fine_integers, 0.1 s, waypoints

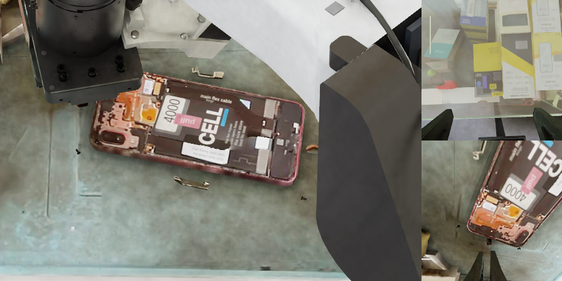R 377 -17 31, 0 1 -100, -98 -19 0, 10. L 275 347 305, 47 -2 -88, -2 -100 1, 92. Camera 2 -4 700, 44 -15 -89, -7 -99 13
37737,-1666,3050,-24191,19902,70,960,27468,34724,30481,30342,-266,7638,9220

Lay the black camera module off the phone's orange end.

38579,-1713,11427,-23503,17952,-681,1235,27477,34726,30504,30337,-255,7656,9220
